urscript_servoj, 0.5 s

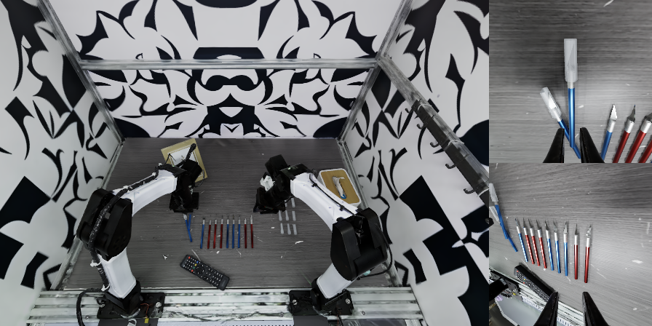R joints 23 93 72 -58 -25 27, 273 -111 125, -1 46 -89, -3 -89 -46, 22. L joints -26 107 76 -58 0 -26, 309 158 50, 1 0 -100, 2 -100 0, 18. Camera -121 -45 885, 63 -2 -78, -2 -100 1
servoj([0.4096, 1.6238, 1.2548, -1.0142, -0.4345, 0.4646]) # right
rq_move(195) # right
servoj([-0.4533, 1.8681, 1.3343, -1.0082, -0.0052, -0.4575]) # left
rq_move(208) # left

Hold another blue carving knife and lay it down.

servoj([0.4170, 1.6251, 1.2622, -0.9985, -0.4553, 0.4672]) # right
rq_move(194) # right
servoj([-0.4538, 1.8790, 1.3298, -0.9945, 0.0047, -0.4584]) # left
rq_move(210) # left
